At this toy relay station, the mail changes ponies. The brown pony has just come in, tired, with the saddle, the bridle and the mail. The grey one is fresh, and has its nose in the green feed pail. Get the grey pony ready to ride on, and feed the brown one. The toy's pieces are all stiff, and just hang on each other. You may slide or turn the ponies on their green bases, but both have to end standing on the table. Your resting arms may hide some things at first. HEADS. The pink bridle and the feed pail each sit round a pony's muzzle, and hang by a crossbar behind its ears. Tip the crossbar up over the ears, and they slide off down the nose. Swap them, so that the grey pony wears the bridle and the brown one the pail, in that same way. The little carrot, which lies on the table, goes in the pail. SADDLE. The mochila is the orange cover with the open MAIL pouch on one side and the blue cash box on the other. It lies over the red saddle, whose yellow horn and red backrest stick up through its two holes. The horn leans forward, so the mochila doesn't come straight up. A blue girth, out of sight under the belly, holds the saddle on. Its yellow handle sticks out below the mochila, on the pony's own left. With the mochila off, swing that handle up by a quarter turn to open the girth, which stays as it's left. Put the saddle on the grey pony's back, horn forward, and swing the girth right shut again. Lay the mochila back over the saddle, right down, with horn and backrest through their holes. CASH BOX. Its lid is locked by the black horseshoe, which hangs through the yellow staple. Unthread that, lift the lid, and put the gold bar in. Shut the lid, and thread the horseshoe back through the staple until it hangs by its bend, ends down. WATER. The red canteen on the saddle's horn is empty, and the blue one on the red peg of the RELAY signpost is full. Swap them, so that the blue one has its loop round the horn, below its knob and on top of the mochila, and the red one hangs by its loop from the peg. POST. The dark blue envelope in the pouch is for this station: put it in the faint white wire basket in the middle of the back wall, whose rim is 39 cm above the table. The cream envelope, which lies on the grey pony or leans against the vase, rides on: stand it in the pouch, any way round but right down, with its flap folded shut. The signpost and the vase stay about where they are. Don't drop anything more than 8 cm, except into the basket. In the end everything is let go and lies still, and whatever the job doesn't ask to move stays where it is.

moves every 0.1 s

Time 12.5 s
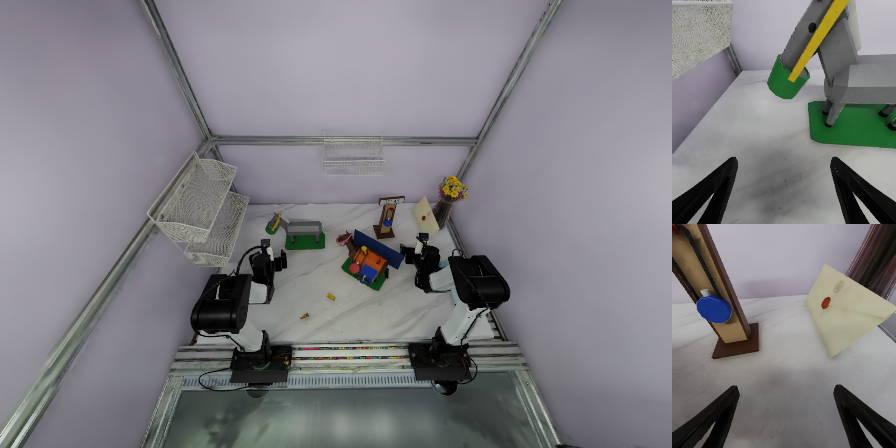C551 R590708390502539592600504496094 L433704378485539591599508513095

R502491502498496498500
R504483505497493496500
R503468506495486493500
R500457507494481490500
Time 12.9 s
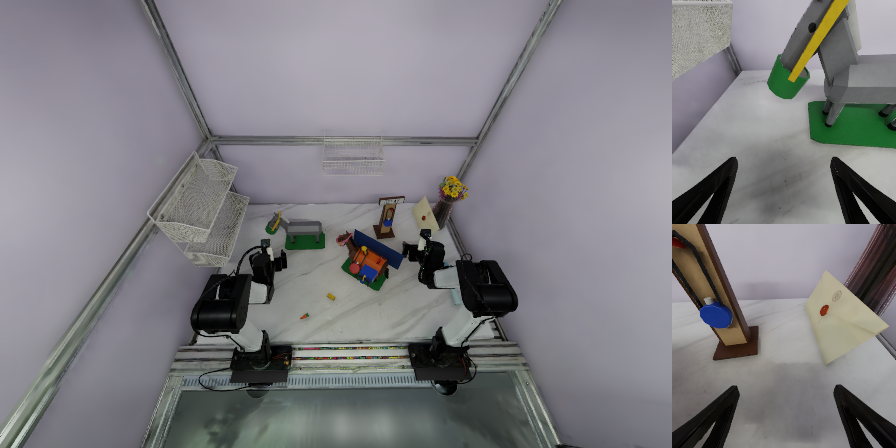C551 R592701392498541591600500502094 L433704378485539591599508513095

R493455500490476489460
R487460493486473489460
R480467483483472490460
R476469476481471491477
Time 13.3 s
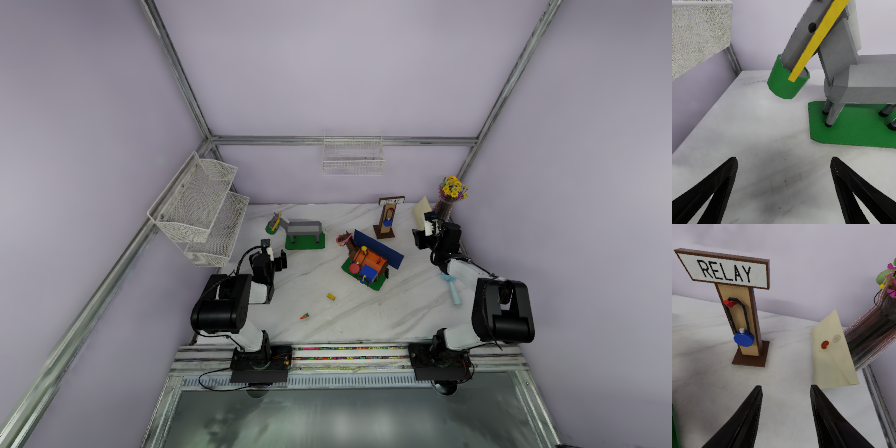C551 R590682394483546587597490524041 L433704378485539591599508513095

R469470467481471493485
R466468462481470494500
R464471453480471494500
R463474448479472494500
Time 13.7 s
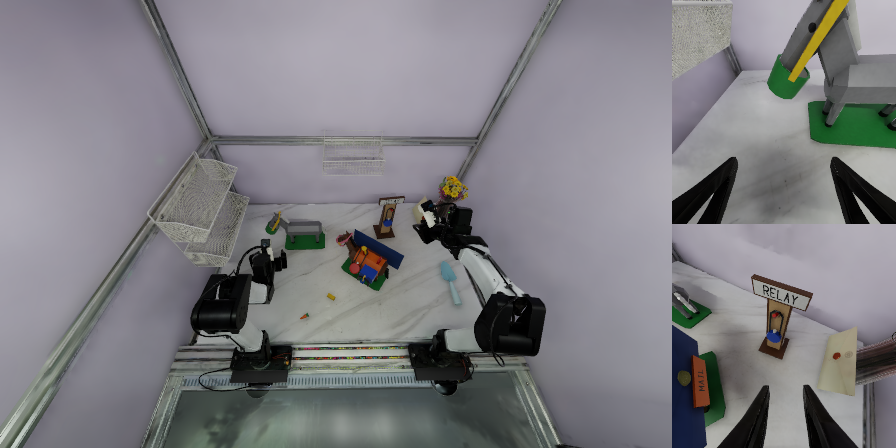C551 R583667387467558575586487549032 L433704378485539591599508513095

R465485443478474494500
R466494440477475494500
R475502449480481495500
R479509450480483494500
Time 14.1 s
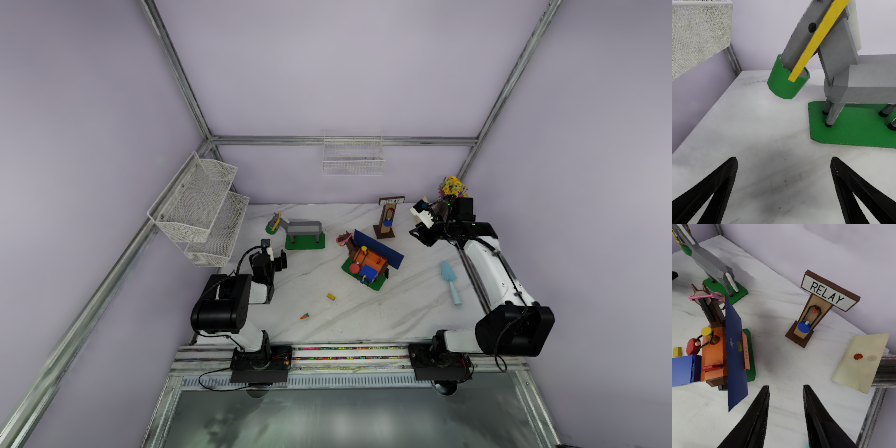C551 R575662375457571556574491567032 L433704378485539591599508513095

R482513453481485493500
R485513458483486493500
R489515467486489493500
R493518475489492494500
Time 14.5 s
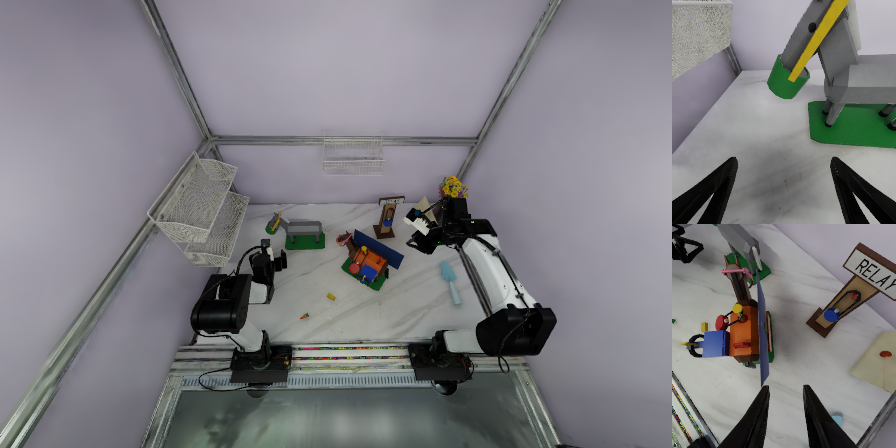C551 R570664365456580541564496576032 L433704378485539591599508513095

R494519481491494494500
R495518485492495495500
R496519486492496496500
R497518487492496497500
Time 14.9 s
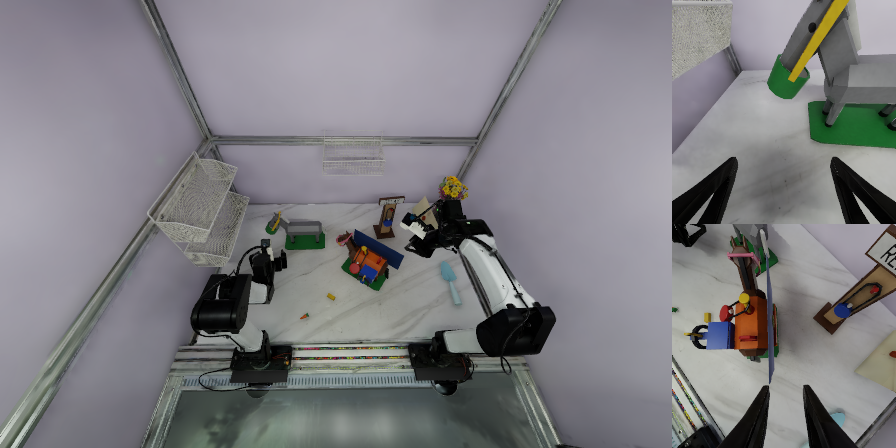C551 R569667362458583536561497579032 L433704378485539591599508513095

R496518487492497497500
R496517488492496497500
R495517488492496497500
R497515489493497497500
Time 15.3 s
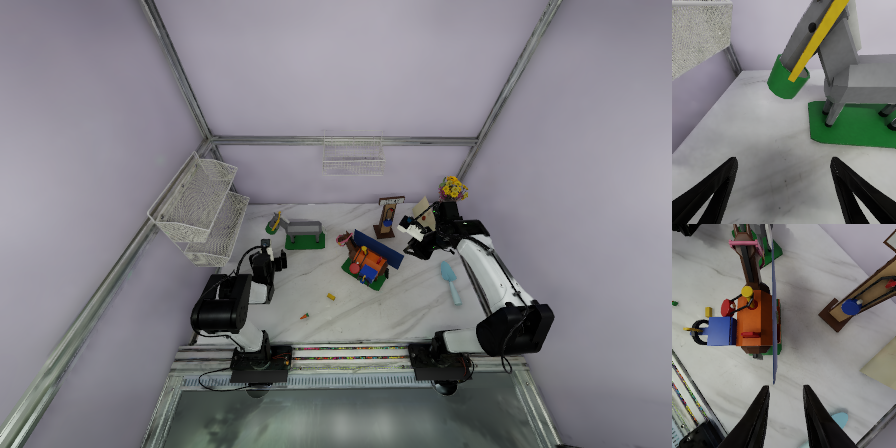C551 R568670361459585533560498580032 L433704378485539591599508513095

R498513490494498498500
R499510491495498499500
R499509492495499499500
R499508492495499499500
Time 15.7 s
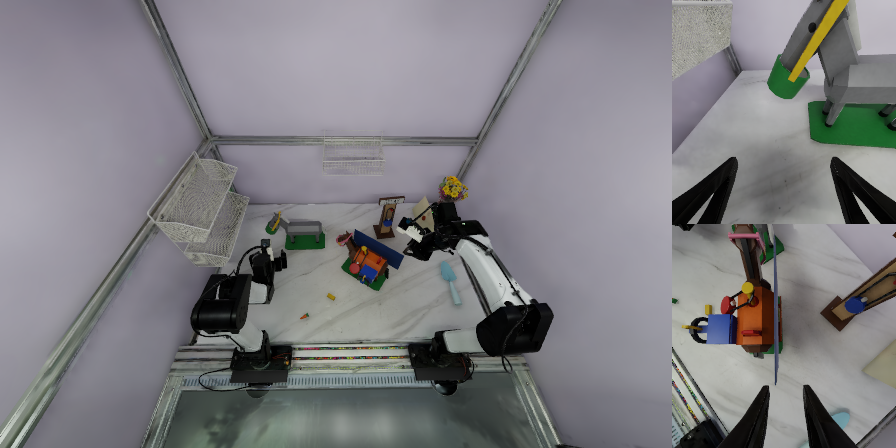C551 R568671360459586532559498581032 L433704378485539591599508513095

R499508493495499499500
R499507493496499500500
R499505495497499500500
R499503497
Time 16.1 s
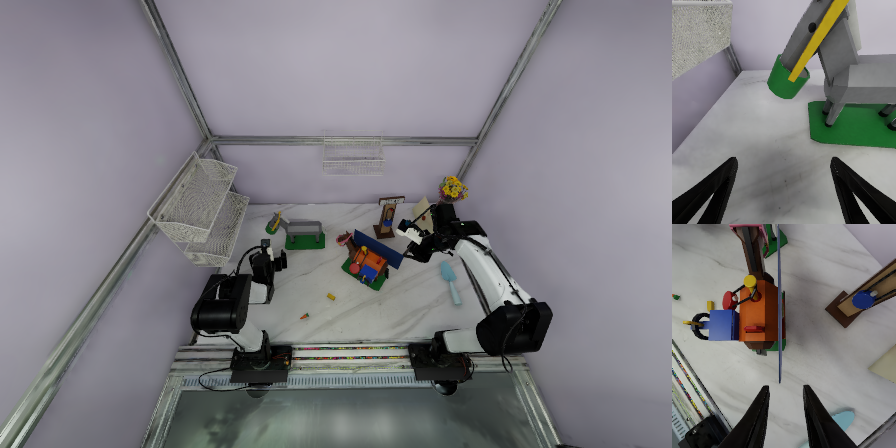C551 R568672358460587529559500581032 L433704378485539591599508513095

hold
hold
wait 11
R496503501503500501500
R492506502505501502500
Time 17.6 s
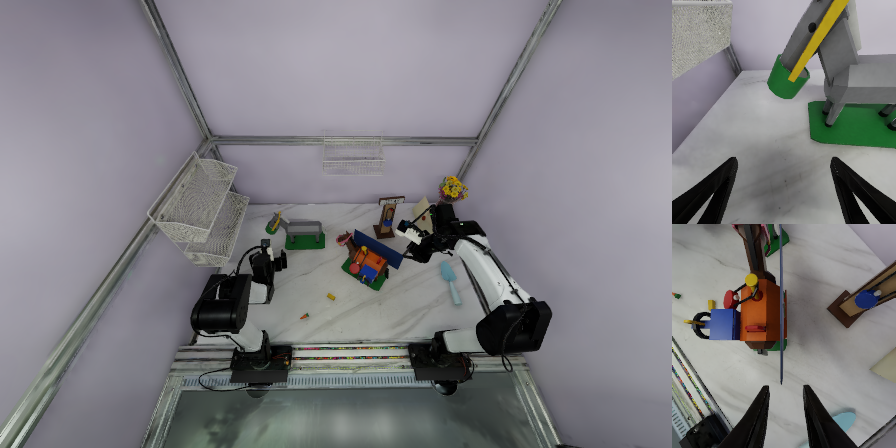C551 R567673358459587528558501582032 L433704378485539591599508513095

R489512503505501502500
R490512505505502502500
R493508508506503501500
R496506509505503501500
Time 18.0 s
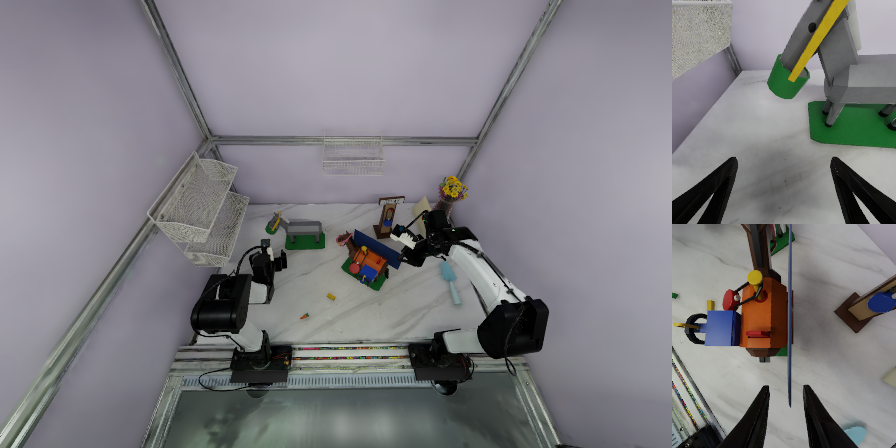C551 R563679358458586528557501582032 L433704378485539591599508513095

R498504508504503500500
R499504508503503500500
R499507506502503499500
R500510505501503499500
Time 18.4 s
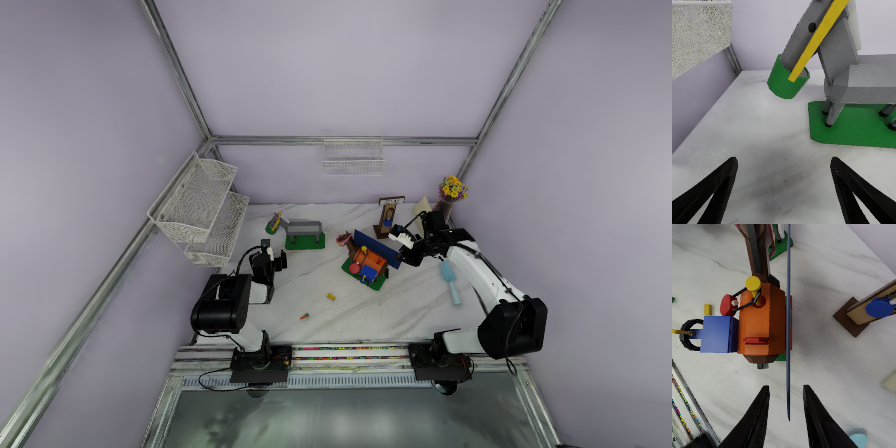C551 R562679359457585531557499582032 L433704378485539591599508513095

R501509505500503499500
R503508504500503499500
R503506502500502498500
R504505501
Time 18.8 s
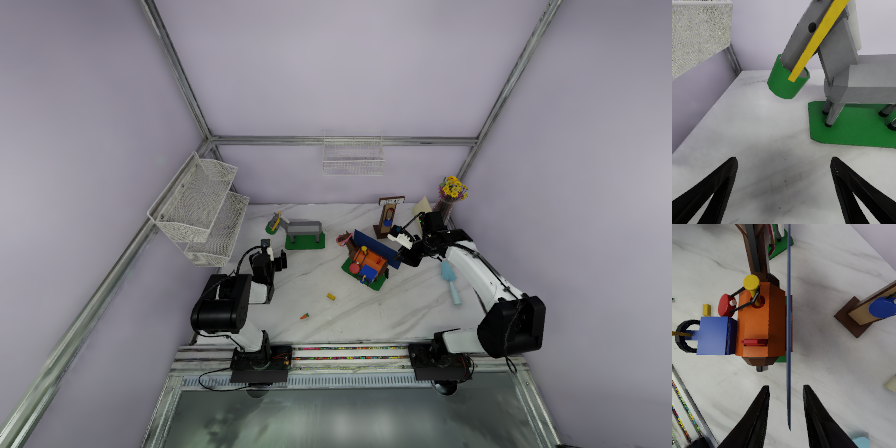C551 R561681360457585530557500582032 L433704378485539591599508513095

R504505501
R504505501
R504505501
R504505501
R503504501
R502501502
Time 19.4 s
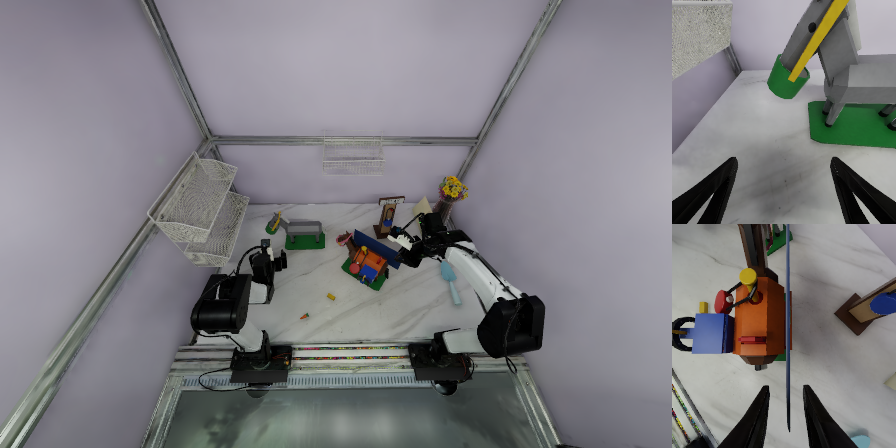C551 R562682360458586530558499582032 L433704378485539591599508513095

R501500502
hold
hold
R500500500500500500468
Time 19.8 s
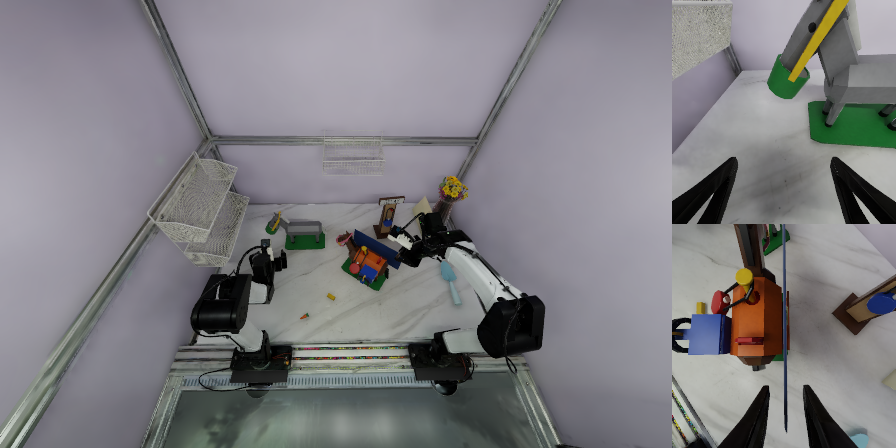C551 R562682360459586531558498581022 L433704378485539591599508513095

R500500499499500500468
R500500499499500500487
R500500499499500500495
R500500499499500500495
R500500499500500500495
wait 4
R501490500
R502481501500500501495
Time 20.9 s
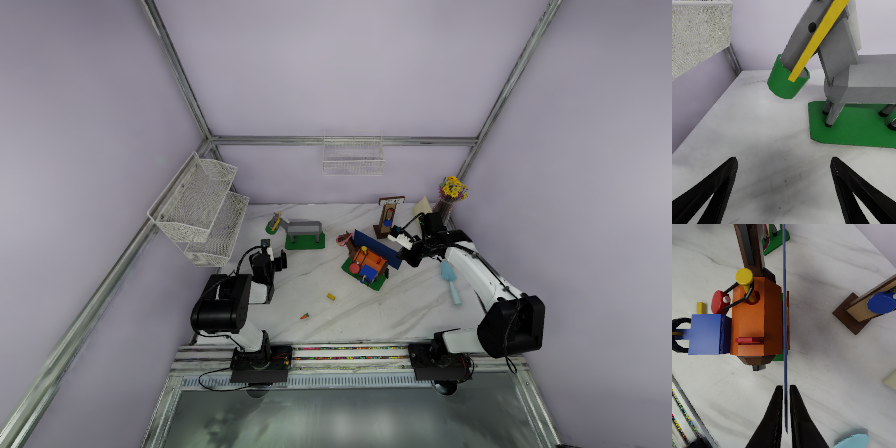C551 R562682360459586531559499581005 L433704378485539591599508513095

R502474501
R501471502
R501475500499499502495
R501477499498499502495
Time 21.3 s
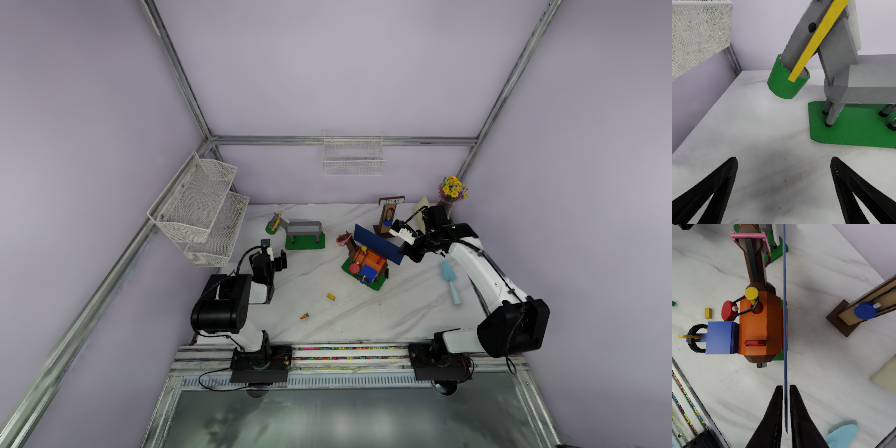C551 R562673361459585532559498581005 L433704378485539591599508513095

R501478499498499502495
R501477499
R502471503506498500495
R502467507513498498495
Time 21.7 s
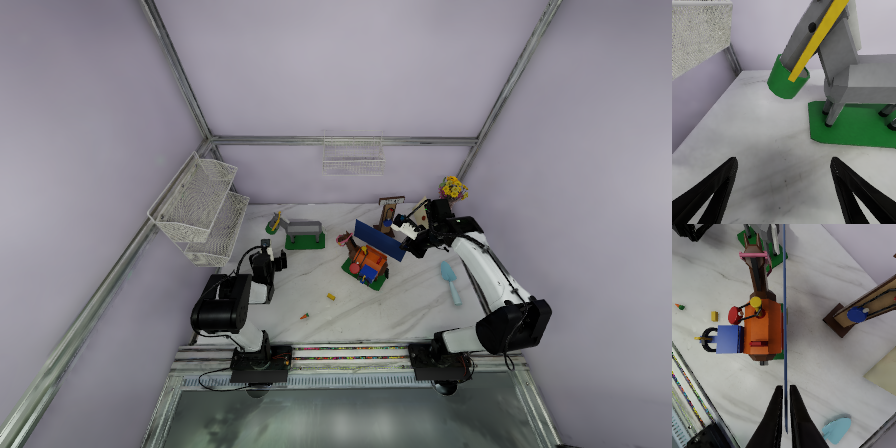C551 R562667361459585533558498581005 L433704378485539591599508513095

R503466512519497496495
R505465516524497494495
R503455523530496494495
R501448528533495494495
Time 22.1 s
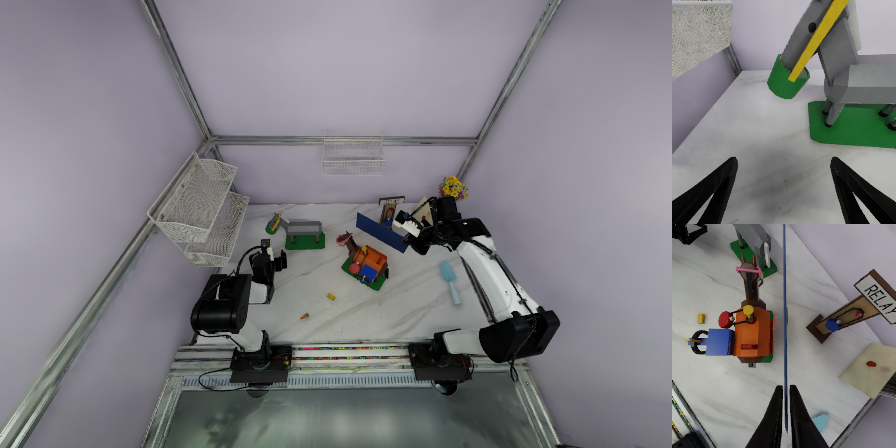C551 R564660364462580546556481580005 L433704378485539591599508513095

R499444531534495493495
R497439533535494493495
R494435535535493492495
R492433537535493492495
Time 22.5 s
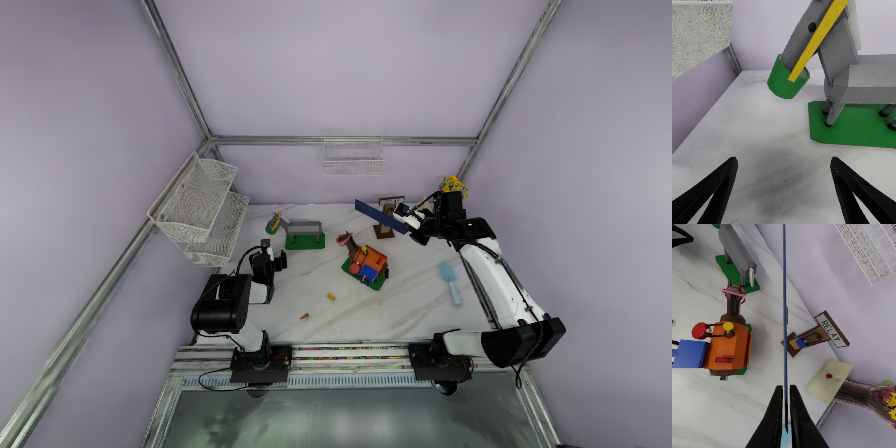C551 R562647372463568563549457576005 L433704378485539591599508513095

R489428538535492492495
R486427539534492491495
R483426541532492490495
R480425540532491490495
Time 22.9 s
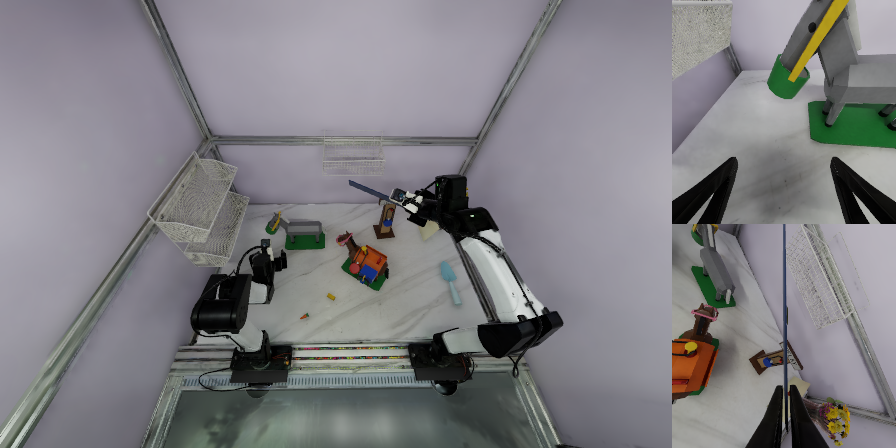C551 R557629382462552576538434564005 L433704378485539591599508513095

R479427541531491489495
R478431540531491489495
R477441540530491488495
R477450540530490488495
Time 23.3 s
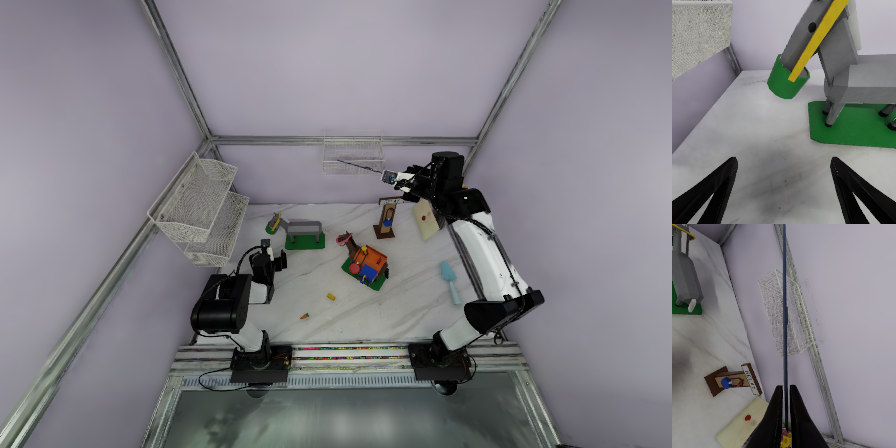C551 R550613395457536583524416549005 L433704378485539591599508513095

R480466542530491487495
R482477543530492487495
R485487543531493488495
R488492541531493490495
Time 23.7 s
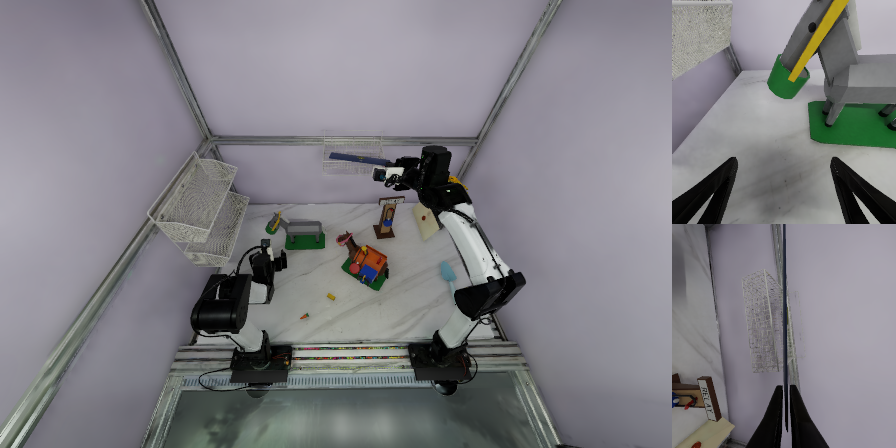C551 R545612407455524586509406532005 L433704378485539591599508513095

R493492533527494493495
R495489529524496495495
R499484524522497498495
R501483521519498499495
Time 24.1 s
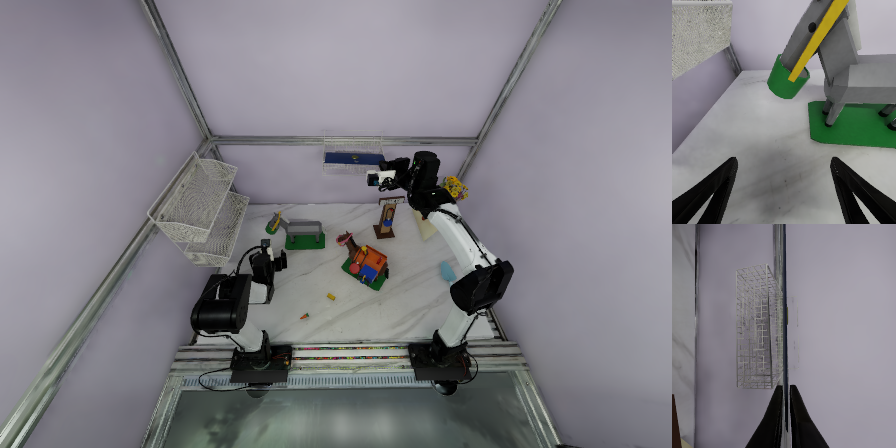C551 R541615415451514586502402517005 L433704378485539591599508513095

R502488519516499499495
R502491517514499499495
R502493514512500499495
R503493513511500499495
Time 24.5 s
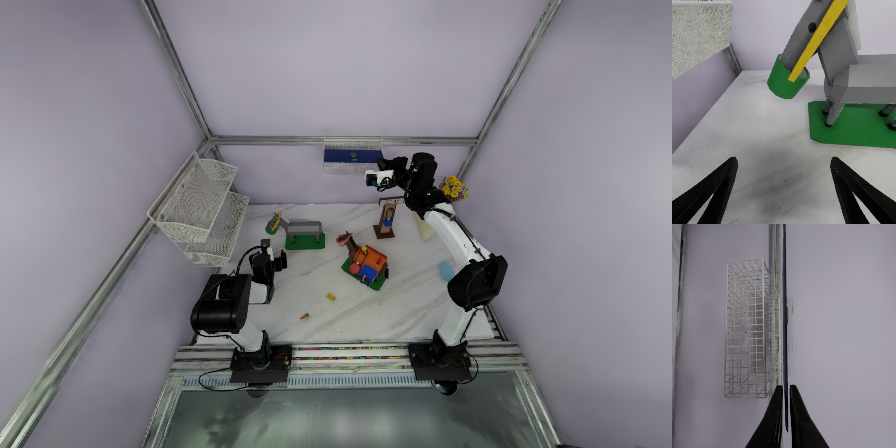C551 R541616419450508586501400510005 L433704378485539591599508513095

R504493513510500500495
R504494513509500500495
R505496512508500500495
R505495510507501499495
